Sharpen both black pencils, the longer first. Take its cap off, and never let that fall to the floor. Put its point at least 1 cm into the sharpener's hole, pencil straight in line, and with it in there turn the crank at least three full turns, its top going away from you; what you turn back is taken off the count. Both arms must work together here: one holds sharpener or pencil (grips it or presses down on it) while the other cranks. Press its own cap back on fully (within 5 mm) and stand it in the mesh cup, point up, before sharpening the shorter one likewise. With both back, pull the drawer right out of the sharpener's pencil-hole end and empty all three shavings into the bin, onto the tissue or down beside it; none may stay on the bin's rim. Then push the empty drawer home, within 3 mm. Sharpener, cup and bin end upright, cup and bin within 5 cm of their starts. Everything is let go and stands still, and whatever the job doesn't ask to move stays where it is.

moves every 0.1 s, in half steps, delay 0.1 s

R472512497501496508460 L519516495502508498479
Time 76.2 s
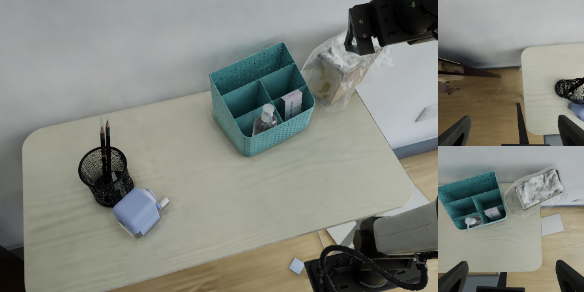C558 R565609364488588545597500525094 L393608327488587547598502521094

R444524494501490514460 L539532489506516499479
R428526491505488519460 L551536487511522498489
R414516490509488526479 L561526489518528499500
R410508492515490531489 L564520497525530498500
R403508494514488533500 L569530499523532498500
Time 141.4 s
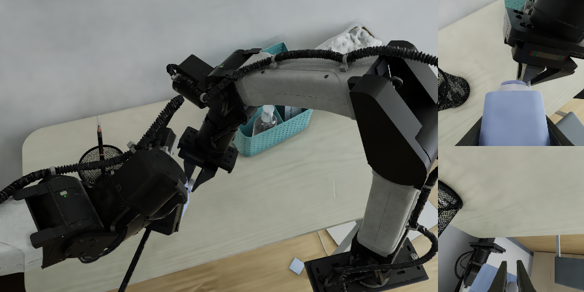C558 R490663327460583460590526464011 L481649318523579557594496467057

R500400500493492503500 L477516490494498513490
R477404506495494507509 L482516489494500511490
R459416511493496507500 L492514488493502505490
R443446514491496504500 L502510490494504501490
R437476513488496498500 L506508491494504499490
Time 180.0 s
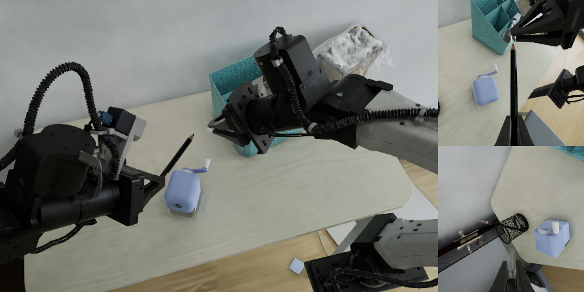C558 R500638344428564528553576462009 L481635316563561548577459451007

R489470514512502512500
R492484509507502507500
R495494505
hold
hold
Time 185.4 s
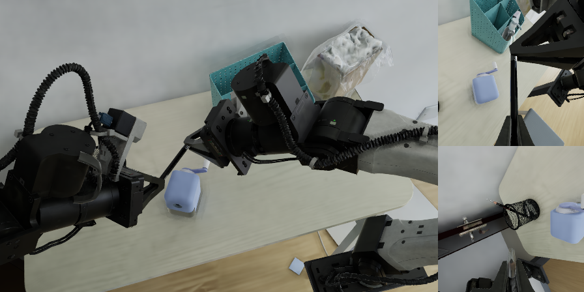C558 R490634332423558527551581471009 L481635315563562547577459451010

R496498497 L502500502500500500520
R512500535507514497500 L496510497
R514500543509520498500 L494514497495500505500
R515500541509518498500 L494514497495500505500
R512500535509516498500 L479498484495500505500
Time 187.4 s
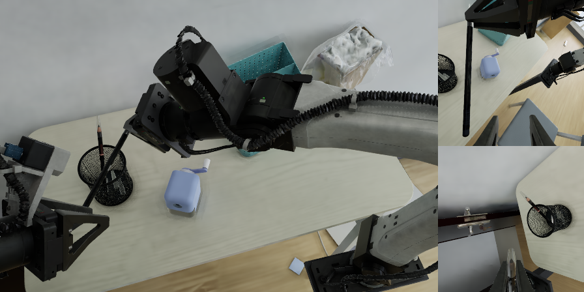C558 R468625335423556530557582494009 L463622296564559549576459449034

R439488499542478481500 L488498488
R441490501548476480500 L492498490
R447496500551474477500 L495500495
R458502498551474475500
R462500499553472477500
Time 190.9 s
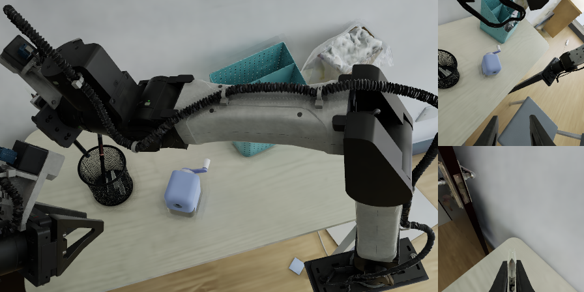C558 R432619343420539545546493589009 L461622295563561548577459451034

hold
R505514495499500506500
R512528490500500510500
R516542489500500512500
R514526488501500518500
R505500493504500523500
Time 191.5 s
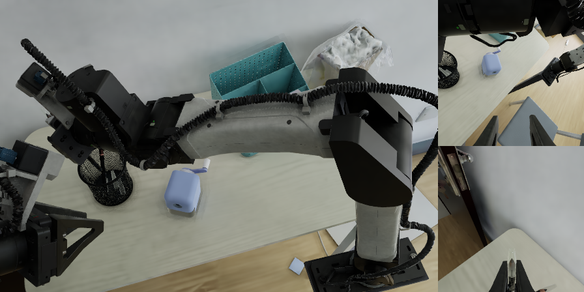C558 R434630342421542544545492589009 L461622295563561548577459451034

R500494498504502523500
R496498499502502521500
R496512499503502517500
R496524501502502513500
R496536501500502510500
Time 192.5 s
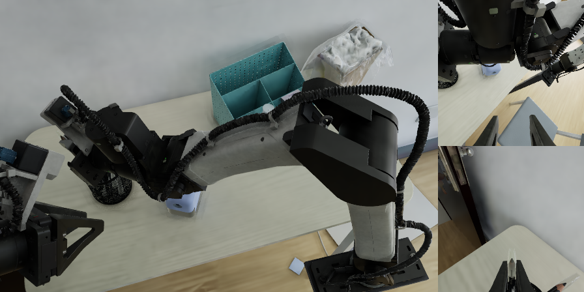C558 R435644341417534544545494589009 L462622295563560548577459451034

hold
R500498500497502504518
R500498500497502504518
R500500500497502504511
hold
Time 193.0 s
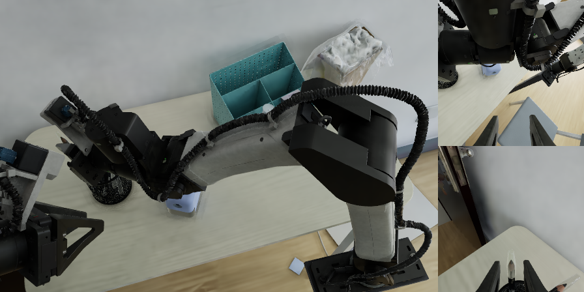C558 R435644341417533544545495589026 L462622295563560548577459451034

R500504500
R500504500
R500504500
hold
R513494494
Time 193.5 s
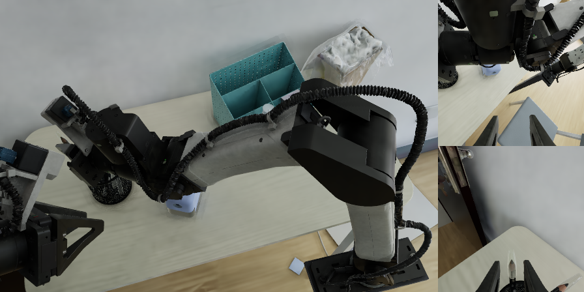C558 R435644341417533544546496589026 L462622295563560548577459451034

R527484487
R538472481
R545442478
R544416482504502509500
R543416486504502509500
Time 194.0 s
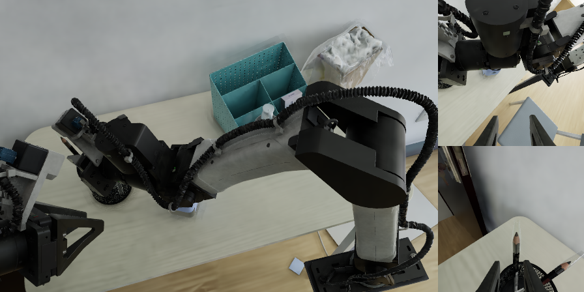C558 R439647337417536543544496590026 L462622295563560548577459451034

R534442494503504505500
R524466500
R518480503
R518480503
R516478503
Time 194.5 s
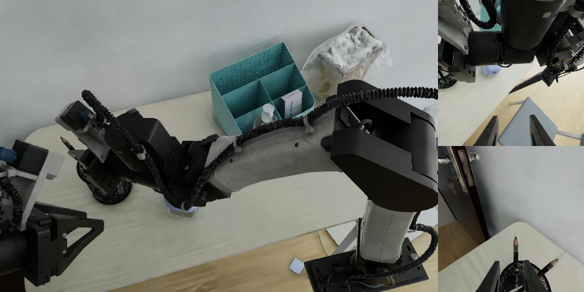C558 R442641336416533543544497590026 L462622295563560548577459451034

R516478503
R512476502
R508480503
R504492503
hold
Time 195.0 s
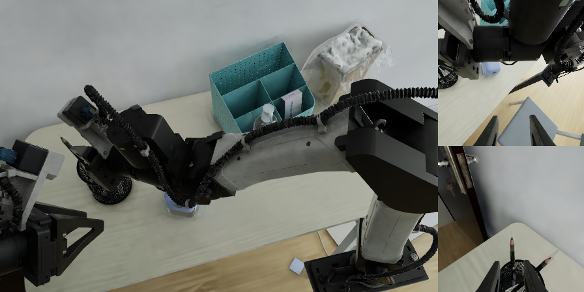C558 R444638336417533544546496589026 L462622295563560548577459451034

hold
hold
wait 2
R506506509489504502508
R513514519479506504508
R523524531466510506505
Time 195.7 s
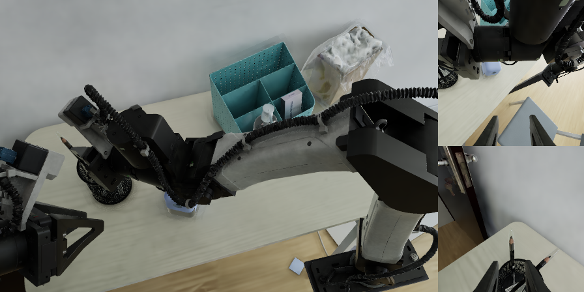C558 R444638336417533545546496589029 L462622295563560548577459451034

R528532536456512508500
R535536543449514511500
R534536539445514512500
R533534532445512512500
R529532530445510512500
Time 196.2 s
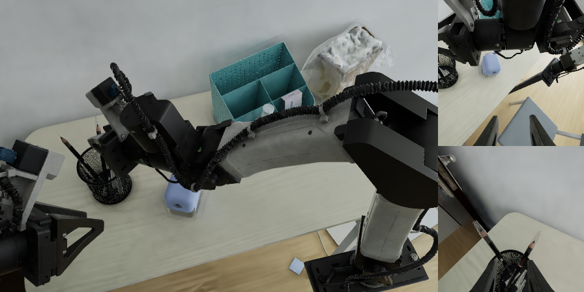C558 R449644343420540545555518581034 L462622295563560548577459451034

R519524516457506510500
R512522512464504510500
R504524509468502508500
R503526515470502507500
R502526513477502504500
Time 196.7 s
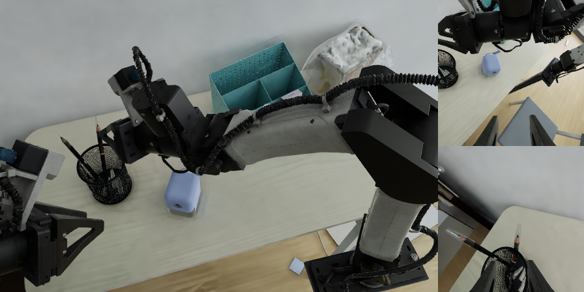C558 R453647349421545541559542569034 L462622295563560548577459451034

R494528509484498501500
R487530506490496498500
R482532509492496499500
R477532512492496499500
R475524516494496499500
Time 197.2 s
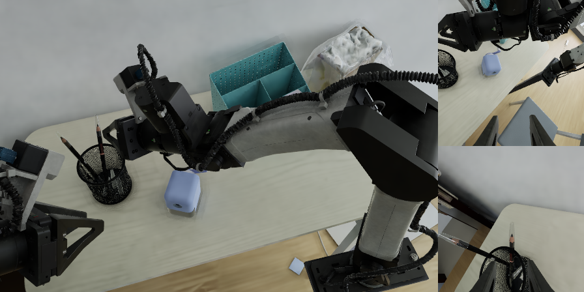C558 R454650350421547539560546565034 L462622295563560548577459451034

R473512515
R479508514
R484510511
R486512510
R486512510
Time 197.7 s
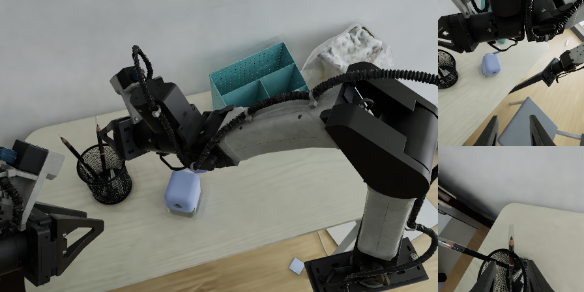C558 R452651350421548538560547565034 L462622295563560548577459451034

R486512510
R486512510
R490510508
R493504505
R495496503
R496496501
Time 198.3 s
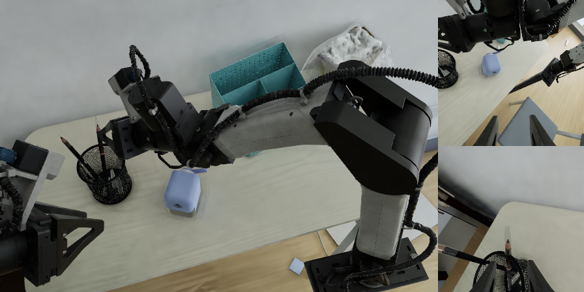C558 R451653352421549537560547565034 L462622295563560548577459451034

hold
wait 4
R495500503
R489502506
R484504507
R482502509
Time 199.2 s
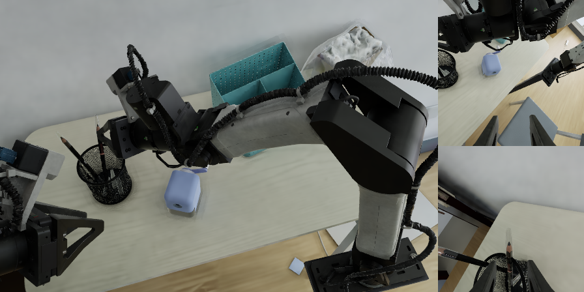C558 R449654352421549536559548565034 L462622295563560548577459451034

R482502507
R482500509
R482502507
R482502507
R487500504
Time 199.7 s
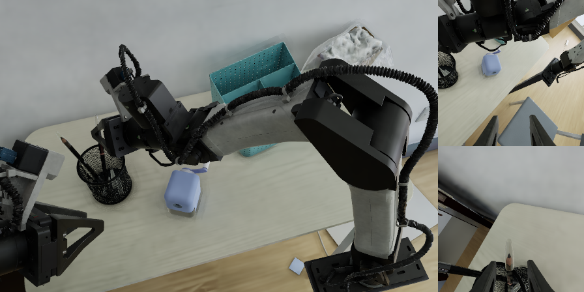C558 R446655354421549536559548565034 L462622295563560548577459451034

R491496502
R496492501502502502495
R496492501502502502495
R496494499502500502490
R496494499502500502490
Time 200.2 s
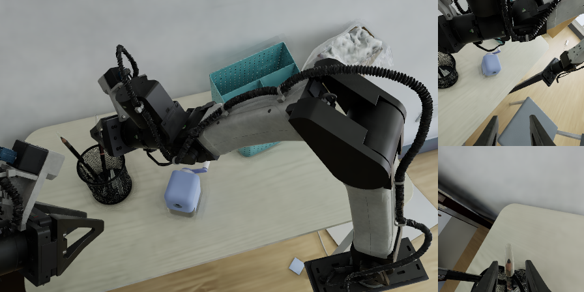C558 R445656354421549536559548565028 L462622295563560548577459451034

R498496500502500502490
R498496500500500502490
R498498500500500500491
R498500498500500500493
R498500498500500500495
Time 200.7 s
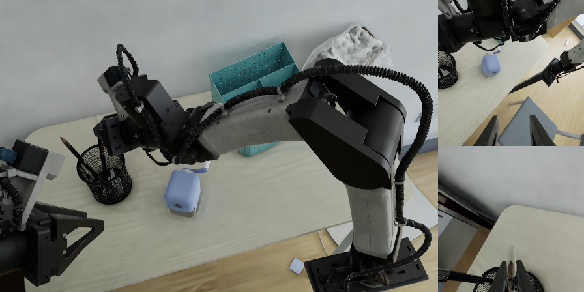C558 R445655354420548536559548565010 L462622295563560548577459451034

R500502498500500500495
R502502500500500500495
R502502500500500500495
R500502500500500500505
hold
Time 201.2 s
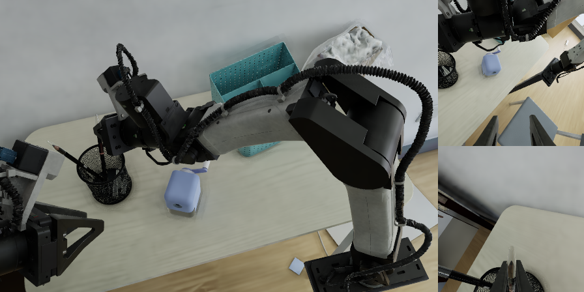C558 R445655354420548536559548565009 L462622295563560548577459451034

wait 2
R501486508
R501470516
R500448524
R504434533
R510424532
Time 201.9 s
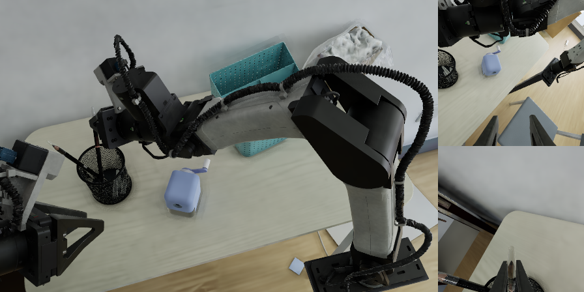C558 R443650357420546537558549565009 L462622295563560548577459451034

R513416529497498493500
R514418521497496493500
R520410514497496493500
R528406511497496493500
R531410506499496494500
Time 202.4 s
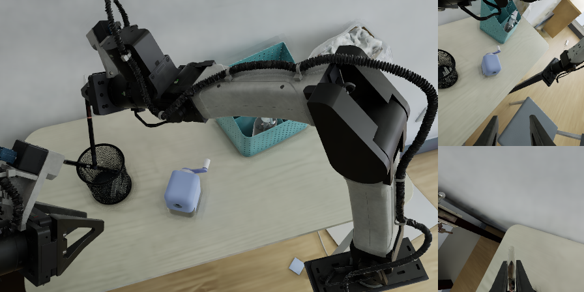C558 R442638365420547538559550563009 L462622295563560548577459451034

R554422482494500499500
R577438457490502500500
R592452440484506501500
R577472449486504501500
R574486451482506501500
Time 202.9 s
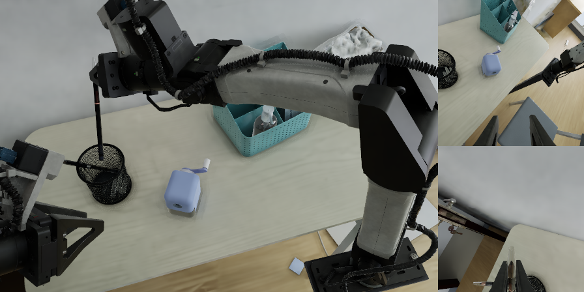C558 R451626362420547538560553560009 L462622295563560548577459451034

R579498445478508500500
R591500437473510501500
R575490449479508502500
R576486453475514505500
R582498452466518508500
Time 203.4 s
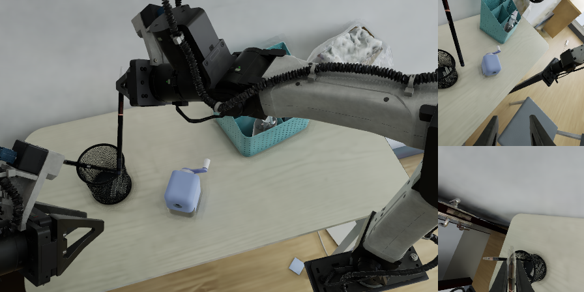C558 R462624355421548538561560551009 L462622295563560548577459451034

R575512455469516502500
R572512462464518506500
R567512470460522507500
R568524474452524507500
R568526482450526509500
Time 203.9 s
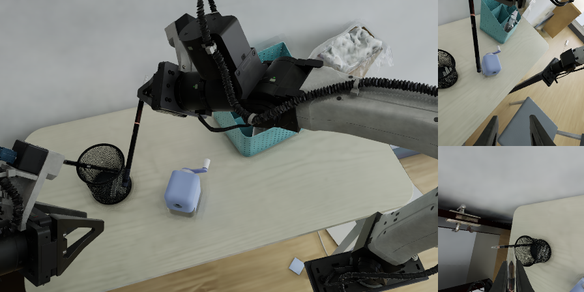C558 R473623349422549538561573530009 L462622295563560548577459451034

R568530484449526511500 L512502521500502500510
R568534484447526511500 L527506542498502500510
R572532483449524511500 L543510563498504500506
R572530483453522510500 L556514573500510502500
R569528480460518509500 L555508567502512498500
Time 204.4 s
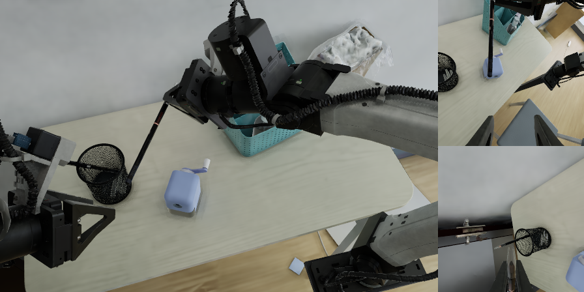C558 R483627350424553537556583498009 L464624301562563548578459453044

R571532481462516507500 L554500569505512497500
R573534481464514508500 L554492569507512493500
R575536481466512506500 L552488569507512493500
R555528476473506503500 L542478550509510494500
R534522468479502502500 L539470544512510492495
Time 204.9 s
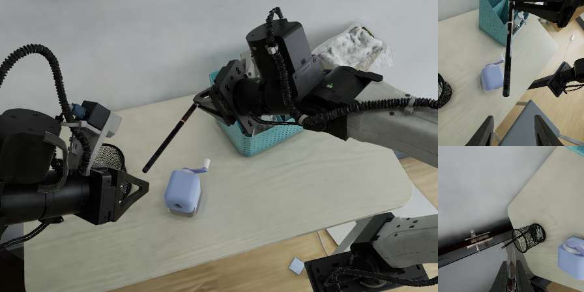C558 R494631351425554538549584477009 L472630313561567543578459453044

R519520461484498501500 L535464539514508490495
R519520461486500499500 L535470541512508492494
R517518462488500498500 L532478538509506496500
R518516469488500498500 L525476531507506495500
R516518470491498496500 L524476527509504494500
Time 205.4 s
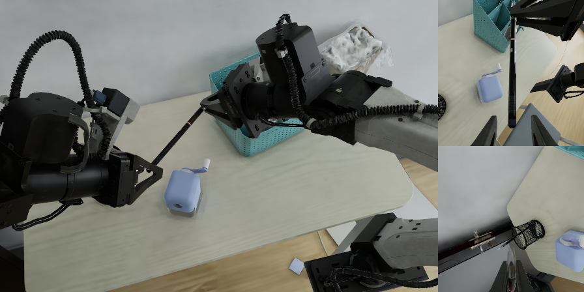C558 R497632350424554536545584469009 L478631319563566541576458451037

R515518472493498495500 L522478522509504494500
R515518472493496495500 L523484520507504495500
R515518472493496495500 L523490518505504497500
R515518472493496495500 L523494518505504497500
R513514476495496495500 L517488515505502497500
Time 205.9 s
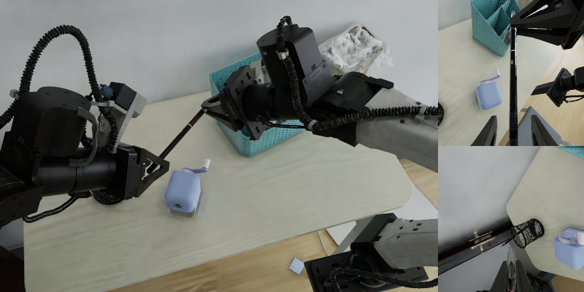C558 R497632349425555536545583467009 L480632322564565542576458450037

R507508483 L514486513505502497500
R504506491 L512486510
R501504496 L511486508
L511486508
L511486508
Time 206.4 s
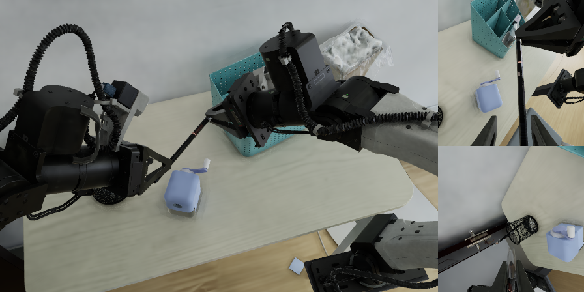C558 R499634346425557533547581466009 L481632323564564543575458450037

L511486508
L509486506
L506490501
L504496499
hold
